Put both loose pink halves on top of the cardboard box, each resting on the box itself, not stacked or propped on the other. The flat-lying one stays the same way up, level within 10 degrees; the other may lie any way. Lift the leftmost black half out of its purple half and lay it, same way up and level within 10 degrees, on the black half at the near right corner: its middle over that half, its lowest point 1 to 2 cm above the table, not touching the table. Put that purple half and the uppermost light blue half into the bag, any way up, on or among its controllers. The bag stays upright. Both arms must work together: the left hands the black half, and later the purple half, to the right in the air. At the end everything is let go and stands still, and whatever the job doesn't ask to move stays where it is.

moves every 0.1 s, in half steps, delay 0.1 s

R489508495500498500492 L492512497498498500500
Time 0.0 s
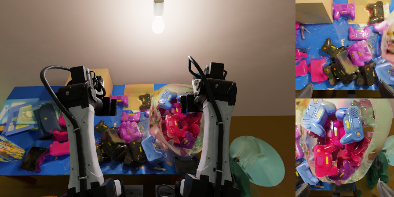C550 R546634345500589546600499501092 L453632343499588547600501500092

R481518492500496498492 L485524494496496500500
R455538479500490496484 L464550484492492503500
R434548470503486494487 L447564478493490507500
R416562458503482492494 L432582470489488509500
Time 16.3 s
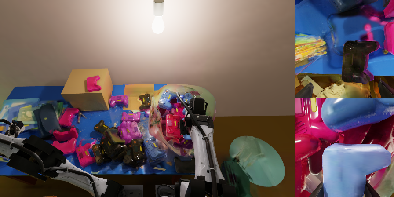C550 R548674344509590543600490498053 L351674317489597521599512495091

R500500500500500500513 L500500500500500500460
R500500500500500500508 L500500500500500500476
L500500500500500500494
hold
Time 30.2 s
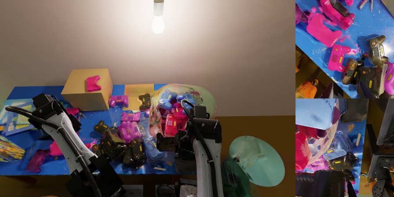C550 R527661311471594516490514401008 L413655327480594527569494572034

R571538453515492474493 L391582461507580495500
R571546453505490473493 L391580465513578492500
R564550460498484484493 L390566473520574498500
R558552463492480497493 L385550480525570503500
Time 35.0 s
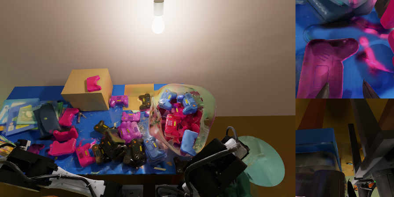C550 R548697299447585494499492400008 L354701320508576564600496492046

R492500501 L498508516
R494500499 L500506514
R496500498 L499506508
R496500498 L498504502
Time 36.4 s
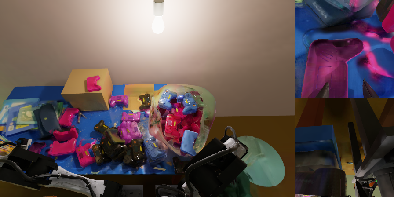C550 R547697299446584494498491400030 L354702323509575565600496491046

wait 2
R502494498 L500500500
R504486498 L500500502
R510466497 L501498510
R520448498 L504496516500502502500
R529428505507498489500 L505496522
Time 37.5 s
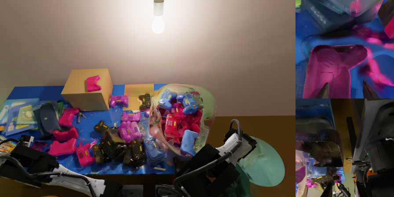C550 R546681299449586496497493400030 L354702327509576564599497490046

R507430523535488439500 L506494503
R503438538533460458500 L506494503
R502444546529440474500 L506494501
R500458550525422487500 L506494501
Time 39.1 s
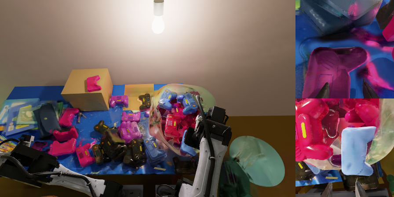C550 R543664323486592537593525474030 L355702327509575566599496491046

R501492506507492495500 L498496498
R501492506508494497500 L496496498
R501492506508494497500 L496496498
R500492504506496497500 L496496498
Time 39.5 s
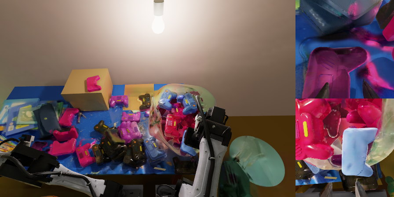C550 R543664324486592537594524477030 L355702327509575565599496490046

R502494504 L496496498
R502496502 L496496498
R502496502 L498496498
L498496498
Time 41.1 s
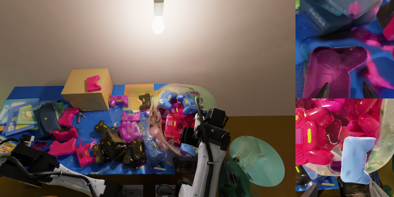C550 R544665326489588545596522481070 L354702327509576565599496491046

R509572495503500494500
R505568495
R502562496
R500552496494502499500
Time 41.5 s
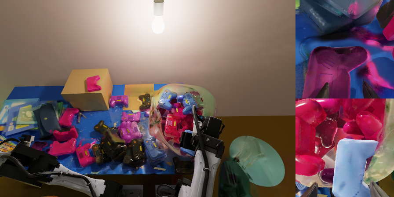C550 R545674328491586550597519483070 L354702327509576565599496491046

R498548496492502499500
R497542494492504499500
R497536492490504501500
R499530490490506501500
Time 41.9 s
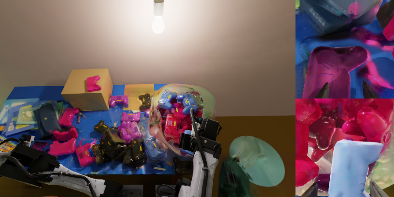C550 R545678329492586551597518484070 L354702327509576565599496491046

R501524490492504501500
R501524490490504501500
R501522490492504501500
R501522490492504501500
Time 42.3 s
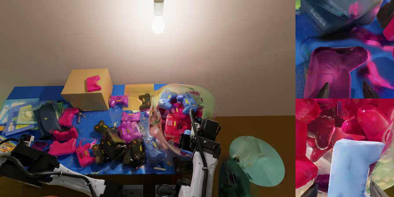C550 R545679329492586551597518484070 L354702327509576565599497491046

R501518492494504501500
R500510496
R500504498
hold
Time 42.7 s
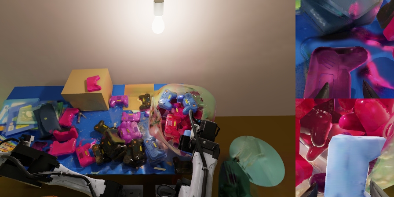C550 R545681328493587549597518482070 L354702327509576565599497491046

hold
hold
R500500500500500500492
R500500500500500500492
R500500500500500500484
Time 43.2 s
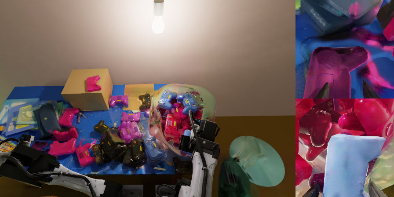C550 R545681327493587548597518481065 L354702327509576565599497491046

R500500500500500500484
R500500500500500502484
R500500500500500500492
R500500500500500500492
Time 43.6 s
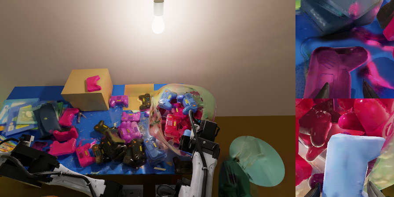C550 R545681327493587548597518481063 L354702327509576565599497491046

R500494500500500502492
R502486500
R506460503
R509434505
R514400512
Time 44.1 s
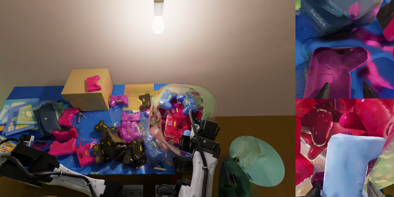C550 R544680327491588546596519481063 L354702327509576565599497491046

R519378520507500495490
R512362537509496491490
R506366546507492489490
R489400578504484481490
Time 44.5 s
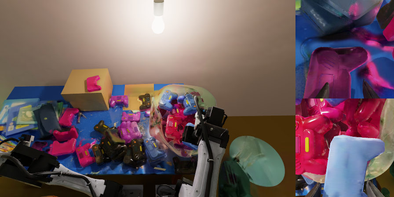C550 R545662330491589546596519482061 L354702327509576565599497491046

R476432606501478476490
R468462623497476472490
R472474632498478470490
R475482624500480470490
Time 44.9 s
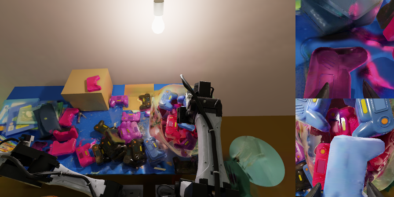C550 R539653348492590542600509498061 L354702327509576565599497491046

R480488615503482471490
R492508582503488477490
R500526552506494485490
R505528526505496489490
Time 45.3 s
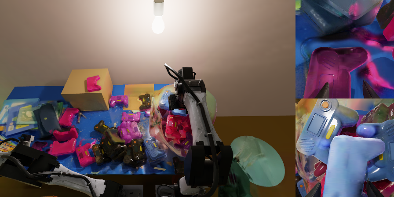C550 R534656365498591541600498508061 L354702327509576565599497491046

R505534509499498492490
R502530502495496495490
R502528498494496497490
R501526494494496499490
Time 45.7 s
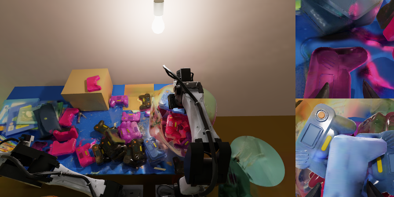C550 R535658369501589545600495507061 L354702327509576565599497491046

R501524492492498499490
R501522490492498499490
R501522490492498499490
R501522490492498499490
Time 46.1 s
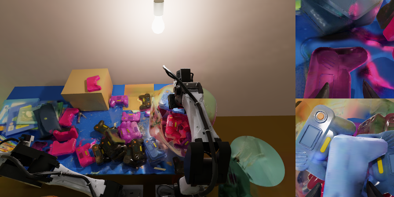C550 R535658369502589546600494508061 L354702327509576565599497491046

R501522490492498499490
R501520490492498499490
R501520490492498499490
R501520492492500499490
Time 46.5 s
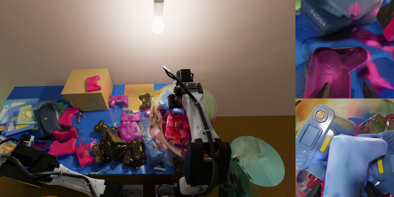C550 R535658369502589546599494508061 L354702327509576565599497491046

R501520492492500499490
R501520492492500499490
R499520492492500501490
R499520492492500501490
R499520492492500501490
R501520492492500501490
R501520492492500501490
R499520492492500501514 L500500500498500500460
R499518492492500501509 L500500500498500500460
R500512496494500501500 L502506496498500498477
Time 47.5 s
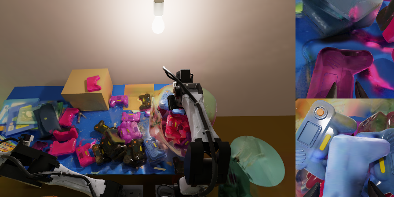C550 R535663367502592540599494509071 L353697329506574567599502489012

R499484508 L511538491493498489489
R499476508508500501500 L511538493495498491489
R501476508508500501500 L509534495497500490489
R501478508508500501500 L510526497497500490490
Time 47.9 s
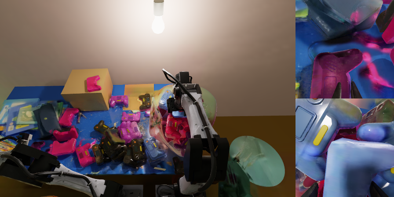C550 R535664367502592539599494509070 L353698328507575565599500490012

R499470508508500499500 L510518499497500494490
R499466508506500499500 L510508499497500494490
R501450506 L516482498497500494490
R502442504 L522454501497500494490
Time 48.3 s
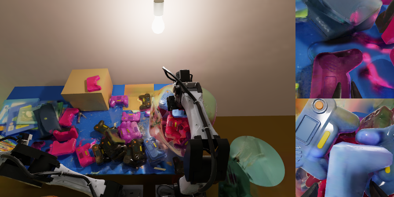C550 R535660368501591541599494509070 L354698328508575566599499490012

R498436502498508502500 L527410507
R494438501492518503500 L529370511497500506490
R483454494483538506500 L553348520502510518490
R474464489477554509500 L576332529510520529490
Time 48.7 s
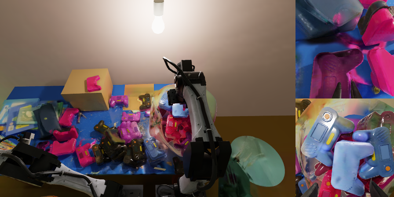C550 R534648366501592538600496506070 L362694327517576563599486490012

R472474481480570515500 L614352531512530531490
R472480481486582518500 L640386527513538527490
R463482476493588529500 L650412526513542523490
R457486475497590541500 L652418526515544522490
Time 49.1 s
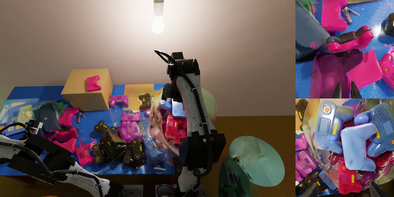C550 R528642361503596527597504476070 L381676331519576562597494477012

R446494470490586554500 L654416526517544524490
R437492461486580564500 L656416523519546524490
R426498455474572572500 L658422521519548524490
R420502455465564575500 L657430519521548524490
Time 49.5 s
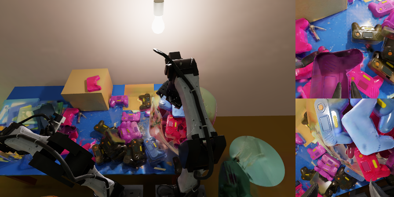C550 R520640358489596525576524439070 L407667334529576558590500456012

R416508458455558576500 L661440515521550522490
R414508456449554575500 L662448511521552522490
R418506457444548569500 L664456506522554519490
R423500459443544565500 L665464502520556518490
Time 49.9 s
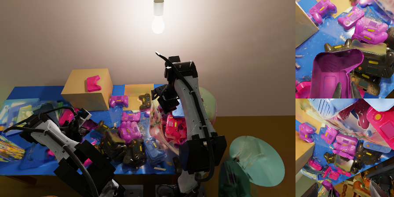C550 R507642353460591512545531417070 L433661336538576553574510433012

R440498469454536552500 L663470498520556518490
R455498475464528539500 L661474495518554516490
R474494485481518524500 L648478494518548516490
R486494488490512513500 L640480493516544514490
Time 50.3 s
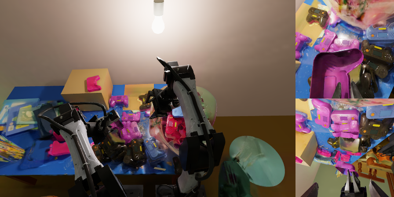C550 R499642349441581502524520405070 L461658336549576543546520413012

R493494491495506509500 L626482491511536511490
R497498492497504504500 L612484491507530509490
R499502494 L578488493507518507490
R501502494 L552488494507510505490
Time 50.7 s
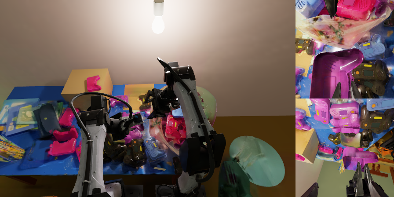C550 R497641348438578502520518404070 L483657336554577533520526406012

R502502496 L524486495506502503490
L512484497508500501490
L504482500510500501490
L504482500510500499490
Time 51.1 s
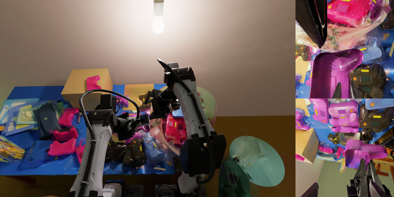C550 R497642347437578502519518404070 L487658335553579530517525405012

L504482500512502499490
L506482499512502499490
L506484497510502499490
L504490498
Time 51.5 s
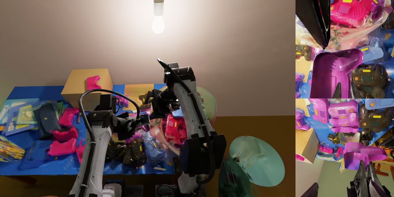C550 R497642347437578502519518404070 L488656335553578533517528406012

hold
hold
hold
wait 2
R496506500498500500469
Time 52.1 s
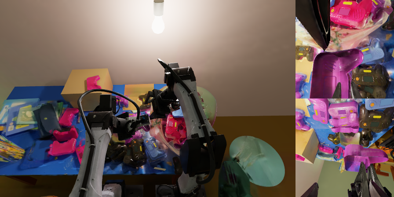C550 R497642348437578502519518403070 L488656335553578534517530406012

R492512501494498499469
R484528500486496498486
R474542501480494498500
R466556502475494497500
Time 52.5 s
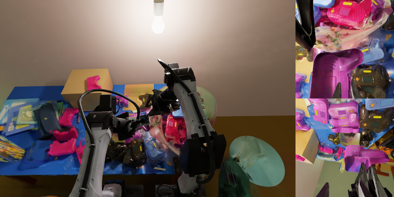C550 R497642348437578501519517403039 L488655335553578534517530406012

R458564501475494497500
R458556501482496498500
R462550501486496498500
R470540500488498497500
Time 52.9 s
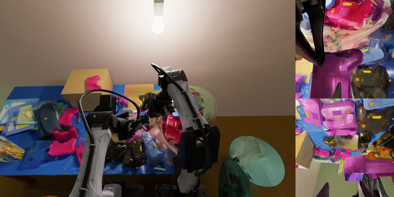C550 R492649348438578495521510403039 L488655335553577534517530406012

R476534499490498497500
R482526498490498497500
R486522498490498497500
R488520497492498497500
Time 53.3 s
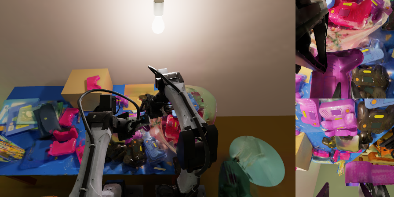C550 R490652348438578494521509403039 L488655335553577534517530406012

R488520497492498499500
R488520499492496499500
R488518497492496499500
R490514499494496499500
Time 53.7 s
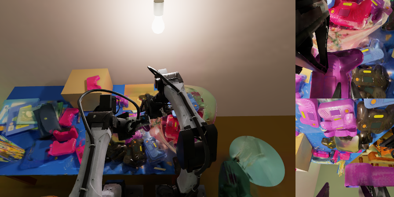C550 R490653348438578492521507402039 L488655335553577534517530406012

R494506499
hold
hold
hold
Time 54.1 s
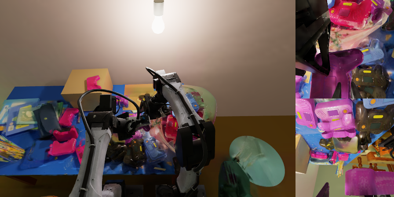C550 R489654348438578490522505403039 L488655335553577534517530406012

R500498502500500500462
R500498502502500500462
R500498504502500500488
R502498504502500500493
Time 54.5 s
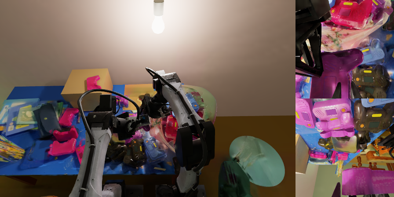C550 R488654348438578489522504403008 L488655335553577535517530406012

R502498504502500500493
R502498504504500500493
R502498504
R502498504
R502498504
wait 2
L500500498498500500523
L500500498498500500523
L500500500500500500517
hold
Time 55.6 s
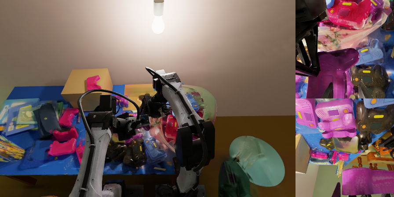C550 R488654349438578490522506403008 L488656335553578534517529406034

R500500496
R500500496
R500500496 L494492499
R500500496 L489484495
R500500496 L468466488500494500500
R500500496 L448446486500488498500
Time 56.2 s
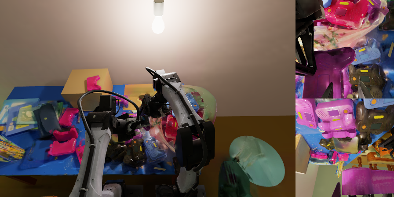C550 R489654349439578490522506403008 L487655333553578532517527405034

R514498496498502498494 L420454491496466497500
R528496499496504497494 L402472504491450495500
R565490502495508491494 L388494505483434494500
R598482510498514486494 L382504506479424492500
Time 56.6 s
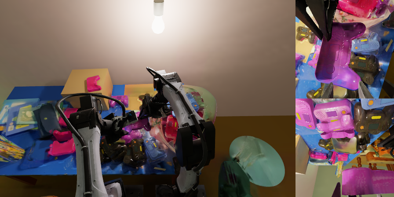C550 R491654348439579489522503402008 L473650331547579538539520410034

R623480519510522483494 L379512502475418491500
R635484518518526480494 L377520497473412491500
R638484510519526478494 L378534487474408489500
R635484502519524476494 L377544481476406489500
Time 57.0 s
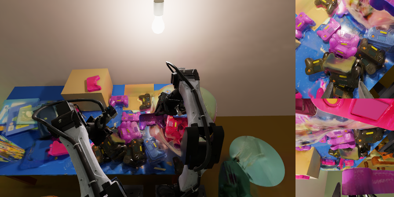C550 R510651351444583500508506400008 L454652331533582548574509434034

R615514498508514479494 L383570466478404487500
R597542498496504482494 L392586455482402484500
R566558498489494489494 L401600444486402484500
R548570500481490494494 L410604436492402485500
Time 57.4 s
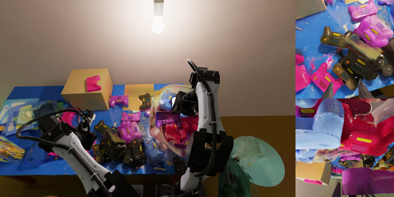C550 R528651352453587511499513401008 L435663327511583554597502477034

R529568503479490496494 L419602433496406484500
R518558502482492498494 L428600434496410484500
R510542499484496500494 L447576448496430486500
R508532497486498500494 L465558458496446486500
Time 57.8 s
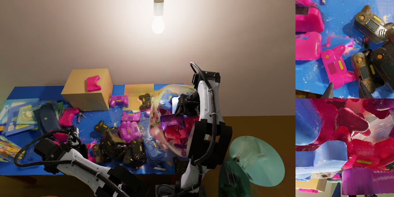C550 R531659354453588504505507400008 L421678319489583555597498523034

R507526495490500499494 L479532472497466492500
R507520495490500499494 L488518481495478495500
R507518493490500499494 L492512487496486497500
R507518495492500499494 L493510489496490498500
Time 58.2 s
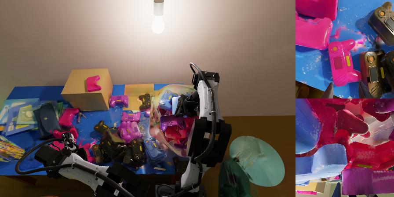C550 R532660354453588502505505400008 L418683316485583553593493537034

R507518495492500499494 L495510489496492500500
R505516495492500499494 L495510489494492501500
R505514495494500501494 L497508490496494500500
R505512495 L495504493
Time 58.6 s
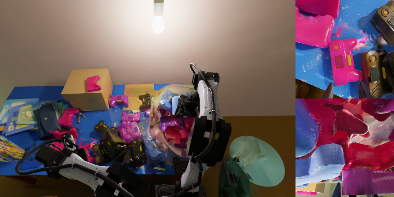C550 R532661354452588501505504400008 L418683315484584552592493540034

R505510495 L498502496
R505510495
R506510497
R506508497
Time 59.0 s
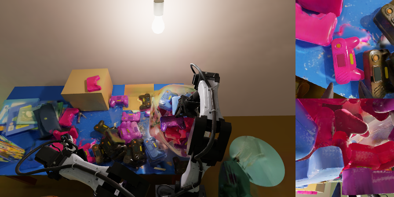C550 R532661354451587500505503400008 L418684315482584551591494541034

R506508497
R506508497
R506508497
R506508497
R506508497
R506508497
R506508497
R506508497
R506508497498500496514 L500498500500500500538
R506508497498500496514 L500498500500500500538
R504504500498500496510 L500498500500500500517
R497488504
